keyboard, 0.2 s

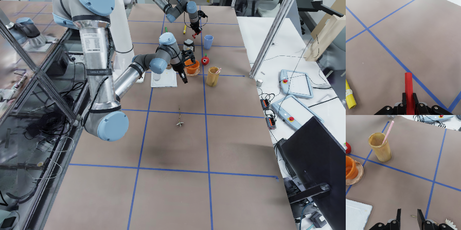R 74 783 815, 33 94 9, 26 0 -96, 35. L 228 934 1592, 27 90 33, 70 6 -71, 16. Camera 1006, 0 82 57, 100 0 0

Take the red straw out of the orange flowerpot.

L> f1 w2 x16
